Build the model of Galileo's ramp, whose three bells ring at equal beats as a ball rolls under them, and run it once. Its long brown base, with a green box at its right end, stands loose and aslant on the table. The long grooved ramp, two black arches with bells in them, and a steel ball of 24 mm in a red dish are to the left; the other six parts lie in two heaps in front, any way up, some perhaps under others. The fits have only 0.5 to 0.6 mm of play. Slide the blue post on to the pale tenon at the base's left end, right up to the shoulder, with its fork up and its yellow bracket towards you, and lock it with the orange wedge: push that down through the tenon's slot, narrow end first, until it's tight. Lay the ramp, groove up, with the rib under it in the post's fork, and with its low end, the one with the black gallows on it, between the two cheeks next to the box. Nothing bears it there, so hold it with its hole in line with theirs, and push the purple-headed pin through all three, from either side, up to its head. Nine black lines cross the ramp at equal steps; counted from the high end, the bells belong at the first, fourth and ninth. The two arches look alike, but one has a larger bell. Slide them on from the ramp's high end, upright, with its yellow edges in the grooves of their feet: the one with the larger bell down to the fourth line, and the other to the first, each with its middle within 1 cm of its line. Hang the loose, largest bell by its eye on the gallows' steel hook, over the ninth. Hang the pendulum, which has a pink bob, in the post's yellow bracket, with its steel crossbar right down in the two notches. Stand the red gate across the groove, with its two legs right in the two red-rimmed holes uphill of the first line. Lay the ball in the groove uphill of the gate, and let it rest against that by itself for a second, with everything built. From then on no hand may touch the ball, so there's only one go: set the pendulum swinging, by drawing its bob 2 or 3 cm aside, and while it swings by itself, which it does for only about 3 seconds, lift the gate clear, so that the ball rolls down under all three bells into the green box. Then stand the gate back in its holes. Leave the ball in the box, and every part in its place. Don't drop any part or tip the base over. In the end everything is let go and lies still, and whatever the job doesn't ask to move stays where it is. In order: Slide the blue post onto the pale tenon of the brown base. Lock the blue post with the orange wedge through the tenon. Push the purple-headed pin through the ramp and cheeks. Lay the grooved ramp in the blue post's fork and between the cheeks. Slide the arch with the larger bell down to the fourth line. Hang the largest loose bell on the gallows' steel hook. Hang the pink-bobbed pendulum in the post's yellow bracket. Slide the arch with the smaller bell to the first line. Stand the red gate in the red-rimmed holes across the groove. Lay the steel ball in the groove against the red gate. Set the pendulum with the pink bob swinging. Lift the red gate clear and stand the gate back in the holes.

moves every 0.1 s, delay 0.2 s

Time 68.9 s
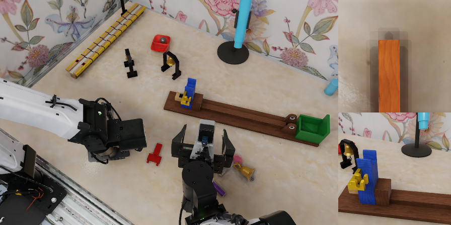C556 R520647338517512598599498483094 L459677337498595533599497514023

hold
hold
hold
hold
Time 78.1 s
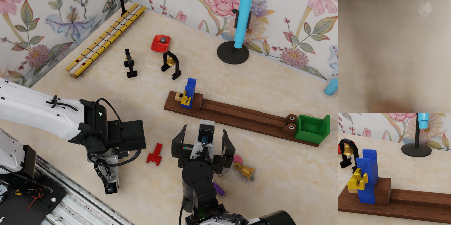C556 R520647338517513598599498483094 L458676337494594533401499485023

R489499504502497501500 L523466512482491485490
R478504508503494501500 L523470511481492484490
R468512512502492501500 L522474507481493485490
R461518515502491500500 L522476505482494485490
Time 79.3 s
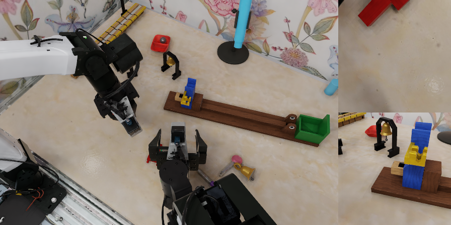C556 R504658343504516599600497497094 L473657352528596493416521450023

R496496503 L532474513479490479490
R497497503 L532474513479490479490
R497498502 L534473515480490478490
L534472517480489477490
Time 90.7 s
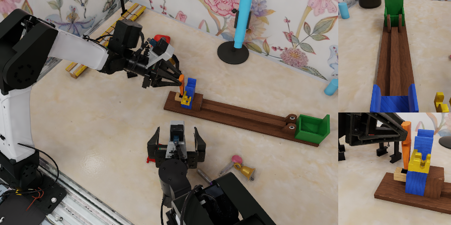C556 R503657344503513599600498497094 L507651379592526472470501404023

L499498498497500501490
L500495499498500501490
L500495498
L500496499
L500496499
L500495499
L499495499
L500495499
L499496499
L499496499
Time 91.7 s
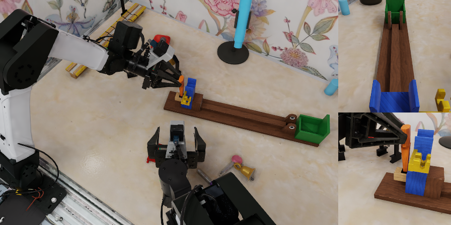C556 R503657344503513599600498497094 L507651379592527472471500404023

L499496499
L499496499
L499496499
L500493500501501497490
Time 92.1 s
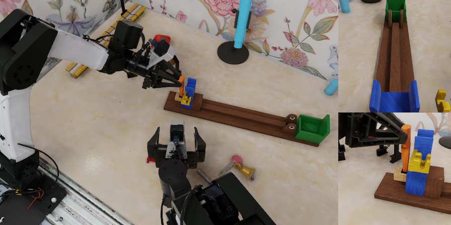C556 R503657344503513599600498497094 L507652378592529473472497404023

L500493500502501497490
L500493500502501497490
L501497501502501495490
L502501501503501494490
L502507501503502494490
L503511501502502495490
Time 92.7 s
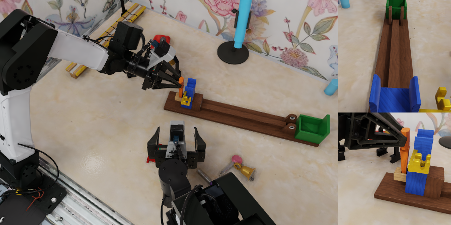C556 R503657344503513599600498497094 L507652378592528473473497404023

L503516501502502495490
L503516500503502495490
L502518500502502496490
L502518500501502497490
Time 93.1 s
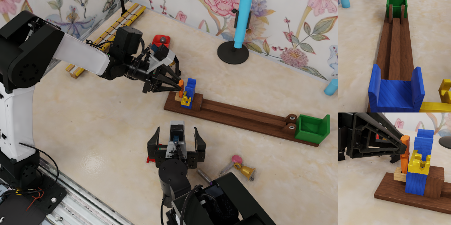C556 R503657344503513599600498497094 L507657378593526473473497404023

L502517500
L502515500
L502515500
L502516499500500501490
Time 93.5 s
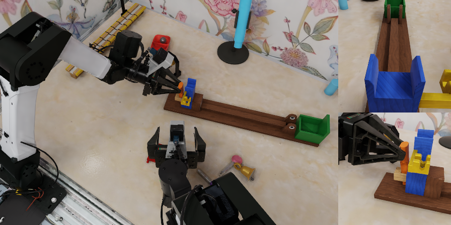C556 R503657344503513599600498497094 L507658378593523472471498404023

L501517498500500502490
L500510501
L500502503501499501490
L500501503
L500502503
L500502503
L500502503
L500502503
L500502503
L500502503
L500502503
L500502503
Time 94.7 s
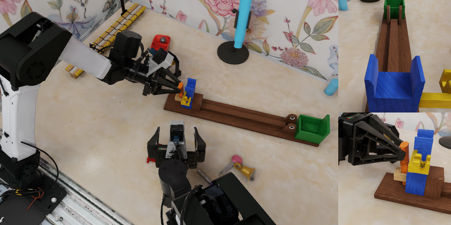C556 R503657344503513599600498497094 L507658378593523471471498404023

L500502502
L500502503
L500501502
L500501502
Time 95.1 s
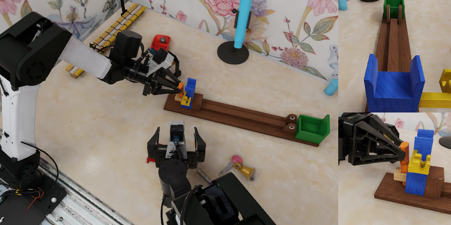C556 R503657344503513599600498497094 L507658378593523471471498404023

L500501502
hold
L500501501501500500524
L501501500501500500524
L501500500501500500521
L502495500503501497500
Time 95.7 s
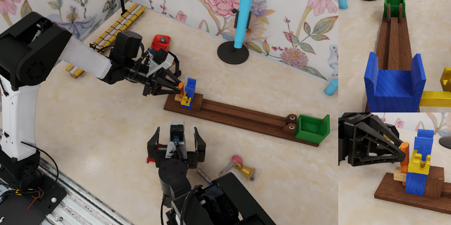C556 R503657344503513599600498497094 L507659378593525472472496404036

L502493501503502496500
L502493501503502496500
L502494500503502496500
L501495499502502497500
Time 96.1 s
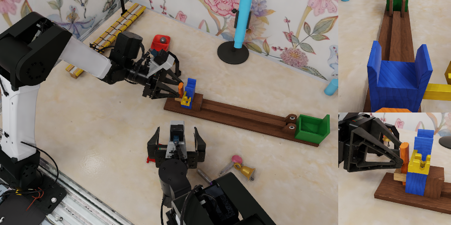C556 R503657344503513599600498497094 L507660379593526473473496404046

L501496498501502498500
L500498498
hold
hold
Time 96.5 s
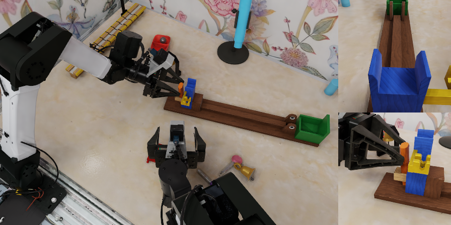C556 R503657344503513599600498497094 L507659379593525473472498404046

hold
hold
hold
R502504488495494498490 L494496500498500501500
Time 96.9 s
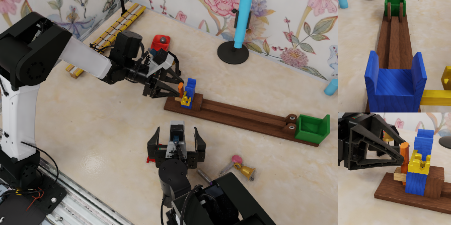C556 R503657344503513599600498497094 L507659378593524472472498404046

R504507475489488495490 L487492499496501502500
R508501463487485495484 L485486500496500503500
R510489460490484497489 L484478504498498503500
R510485460491484498494 L486470507500497502500
R505495471492487497500 L491472505
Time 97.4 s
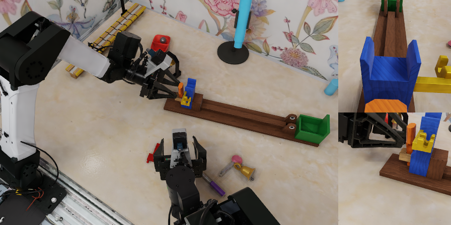C556 R505657334492523597600496509074 L504659378592527471472492404046

R506500470491487497500 L488473508501495502506
R509503466490486497500 L484474509500493504506
R516500458490486497500 L480471512501490505500
R511497466492488498500 L483474512502490504500
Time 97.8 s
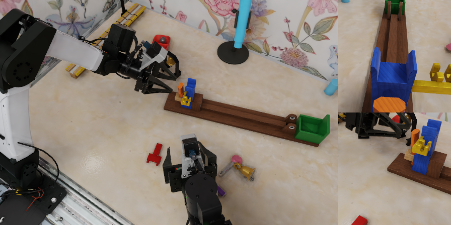C556 R508652325481528594598496521074 L500654380592528473474491404052

R509502465491485499479 L480480512501488506500
R511511461488483498479 L477486513499486508500
R516513455487481499489 L472489514498483510500
R515513454489477499500 L465489518497480512507
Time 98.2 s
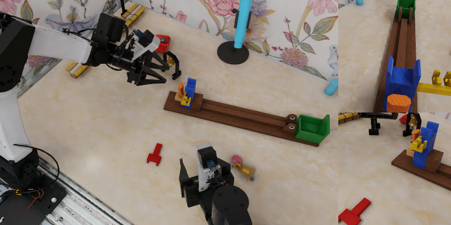C556 R515646316472530591595497530054 L495647383593531482483492402052

R513518454488473500500 L460490521496477513507
R502522463489476501500 L469495517496482511500
R500522471491476500486 L468499517495481511507
R504519478494476498486 L467501518494481512506
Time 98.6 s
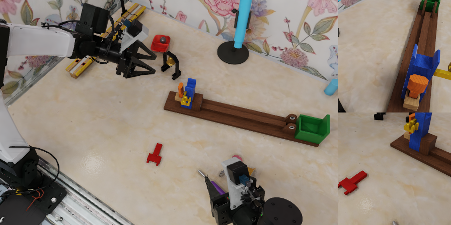C556 R527648306463537585592500540054 L486642390592539498502492400058

R511513485498482498493 L469499517495482510500
R510521489498482497500 L468496519496482510500
R505526490499480496500 L470494519497482509500
R509529495499480496500 L469494521498481509500
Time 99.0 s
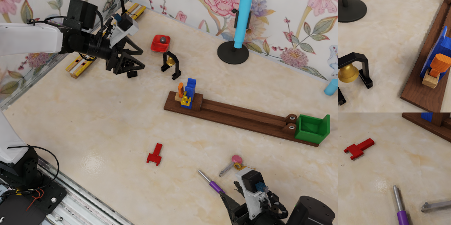C556 R531656302451545575585503553040 L477644395588547509517488402064

R506518496501485497500 L476491518499485507500
R504515498503486496500 L473490522500484507511
R505515500504486496500 L468490526500481508511
R507515501502489498500 L468490525500482508506
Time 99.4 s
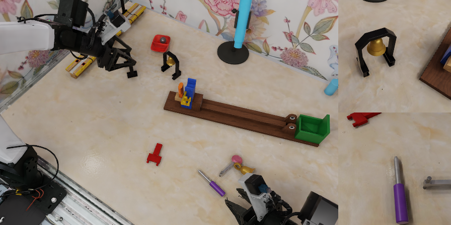C556 R535665302444550566578504563040 L471645399582554518529487405067

R503508498502492500500 L465492527500480508500
R496499495502494501500 L464493529499479509500
R494495495502496503500 L467494527499481508500
R495495496501498504500 L464496529499480509500
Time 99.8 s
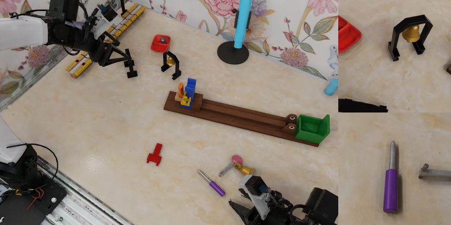C556 R538671303441553561572499570040 L462646406575560529544488411075

R495495496500498505500 L463501530498479509500
R495495496500499505500 L465505527497480509500
R496496497500499504500 L463510529497479509500
R497497498500500503500 L462511530497478509500
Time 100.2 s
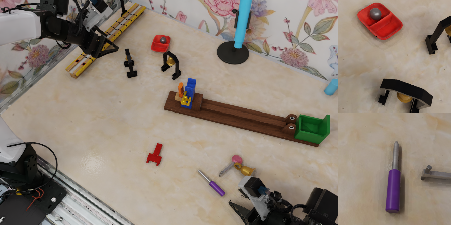C556 R537670302440552561570498571040 L452646415563566541560492421075

R498498498 L464509529498480509500
L466507528498481508500
L470506526499482507500
L473505523498484506500
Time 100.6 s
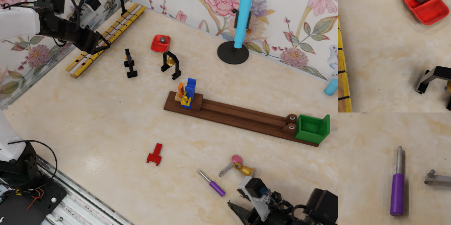C556 R537669302438550561570499572040 L444650422552571547571494430075

L476505520498485505500
L479502517499487504500
L482501514500489504500
L484500512500491503500
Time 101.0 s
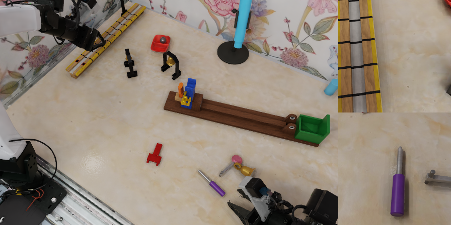C556 R537669302438550561570499572040 L438654427543575551579496439075

L486499513500491503500
L486499513500492503500
L486499513500492503500
L486499512500492503500
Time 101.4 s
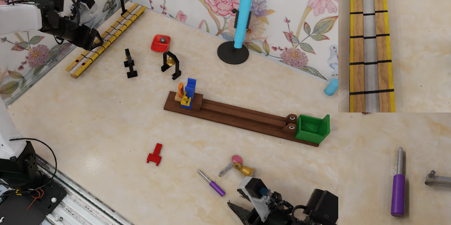C556 R537669302438550561570499572040 L436656430539576552582498443075

L487499509500492502500
L489497507500493502500
L490496505501494501500
L491495505501495501500
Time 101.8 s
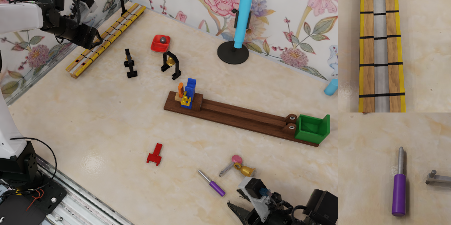C556 R537669302438550561570499572040 L434657432536577553583498445075

L491496505501495501500
L492496505501495501500
L493495505501496501500
L496495504501497501500
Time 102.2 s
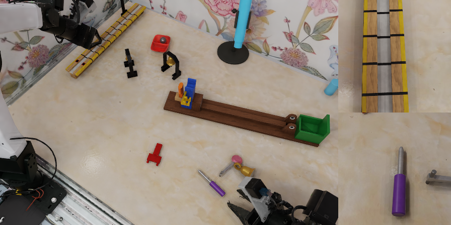C556 R537669302438550561570500572040 L434657432535577553584498446075

L498496503
L499498501
hold
hold
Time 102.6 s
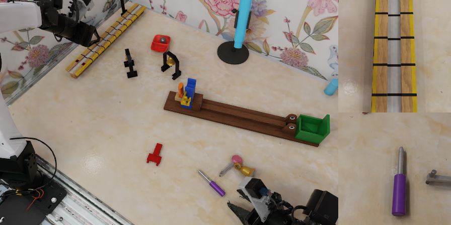C556 R537669302438550561570500572040 L432656433533577555586500449075

hold
R496504511502503498500 L506505507501500499500
R492507522505506496500 L512511516503500499500
R489509525504505497500 L516522522502501499500
R492506526504505497500 L517529522
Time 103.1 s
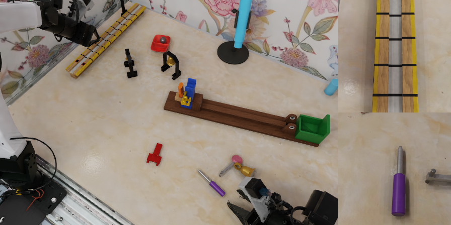C556 R535671302439550561571501570040 L432656435533576556586500450075

R498504524504505498500 L517528518
R496507518502504499500 L516521515501501500500
R495508514500502500500 L513513515
R495507513 L512509515
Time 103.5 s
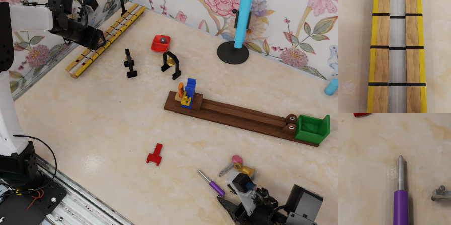C556 R531673307441550564573499568040 L436666439533578554586499450075

R497505510 L510507510
R498504509 L509509507
R498504507501500499500 L509510505
R496505506 L510510506
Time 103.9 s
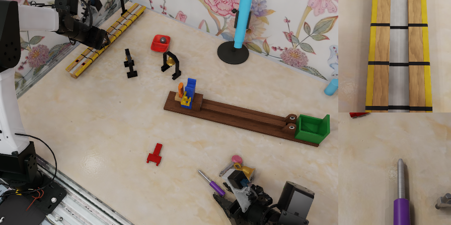C556 R529674309441550564574501568040 L437668443532577555587499450075

R496506505 L510510506
R497504505 L510510506500502500500
R499504504 L509509505
R500503504 L508507503
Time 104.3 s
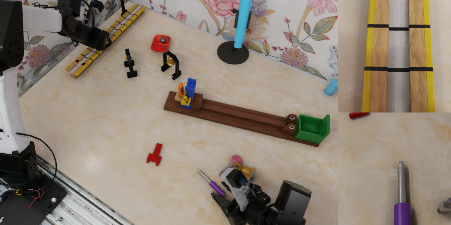C556 R528675309440550563573502568040 L438671444532577555587499450075

R500503504 L507506500
R499503503 L507505500
R499502503 L507505500
R500501502 L506504500
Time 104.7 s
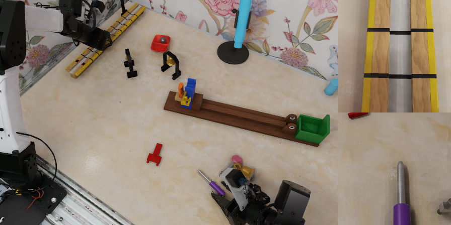C556 R528676309441550563573501568040 L439671445532577555586499450075

L504503500
hold
hold
hold
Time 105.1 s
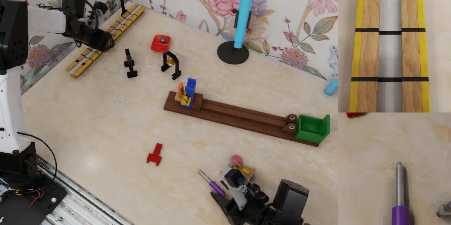C556 R528676310441550564573500568040 L440673445533577554586499449075

hold
hold
R500500500499500500460 L500501499500500500460
R500500500499500500460 L500501499500500500460
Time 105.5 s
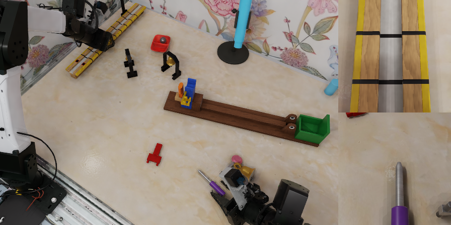C556 R528676310441550564573499568040 L440672445533577555586500449075

R500500500499500500483 L500501499500500500460
R500500500499500500488 L500501499500500500460
R500500500499500500488 L500501499500500500460
R500500500499500500488 L500501499500500500460
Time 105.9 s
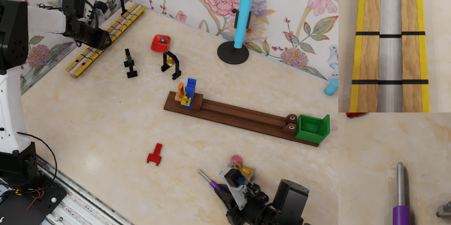C556 R528676310441550564573499568013 L440672445533577555586499449050

hold
hold
hold
hold
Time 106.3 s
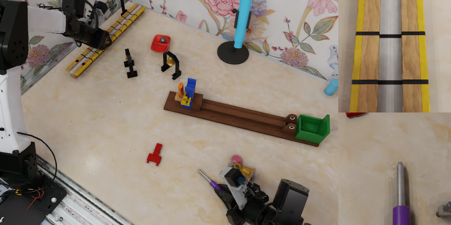C556 R528676310441550564573500568013 L440672445533577555586499449050

hold
R497490492496499503490 L499494497498500500490
R494480484492498506490 L499488494497500501490
R502468485494499506490 L499482494497501501490
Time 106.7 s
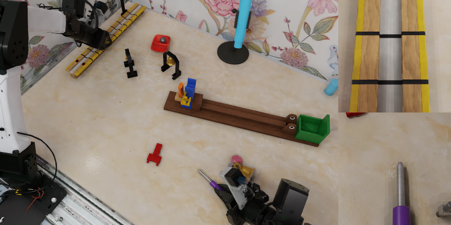C556 R528676310441551563573502568013 L440672445533577555586500449050

R511459491500500506490 L499478493496501501490
R517457494502502507490 L500473492496501501490
R511468494502500507490 L499474492497501500490
R512469497504500507490 L501469489498502500490
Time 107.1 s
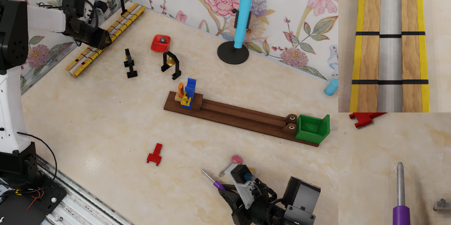C556 R532666307442552562575506565013 L440671445533578554586499449050

R518468501506500506490 L502463488499504500490
R526462505509501505490 L504457487499505500490
R522464506510500503490 L505457490501505500490
R522468507510500503490 L508452489502506499490
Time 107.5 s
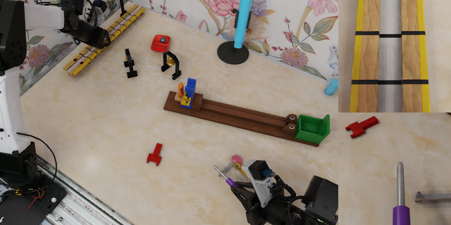C556 R539658307443550565578509562013 L440669442532580550586498448050

R525473508509500504490 L511447488504507499490
R533472511510501504490 L513442487505508499490
R528477510509501504490 L513443491506508498490
R528480510509501504490 L513439493508508497490
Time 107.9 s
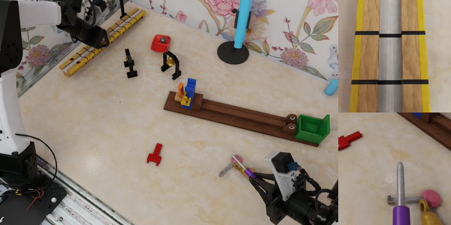C556 R549651310445546570580505559013 L440666437532584544584496446050

R530482512509501504490 L513435495509508496490
R538482516510502503490 L514431494510508496490
R531483513510501503490 L514433498511508496490
R531486513510501503490 L515433496511509495490
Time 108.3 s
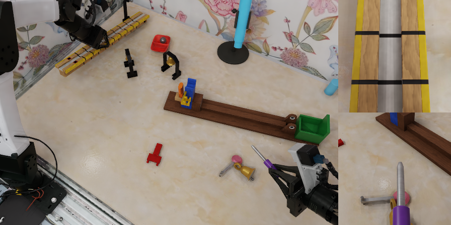C556 R558648313447543573582505556013 L441662432533586540582495443050

R533488515510501503490 L515434494511509495490
R540490518510503503490 L515434490510509495490
R533490514509502503490 L515437492510508496490
R533492515509502503490 L516436492510509495490
